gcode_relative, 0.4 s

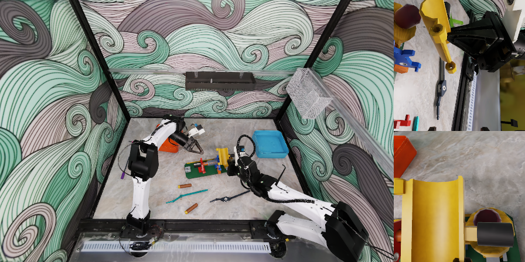R 288 -117 147, 79 33 -52, 22 -94 -26, 4. L 310 33 199, -38 -83 -40, -52 -16 84, 35. Camera -135 54 887, 65 0 -76, 1 -100 1

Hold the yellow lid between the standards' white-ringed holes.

T1 G91 G1 X2.2 Y10.5 Z1.4 A-0.8 B-0.8 C3.0 S0.0
T2 G91 G1 X0.0 Y0.0 Z0.0 A0.0 B0.0 C0.0 S34.5
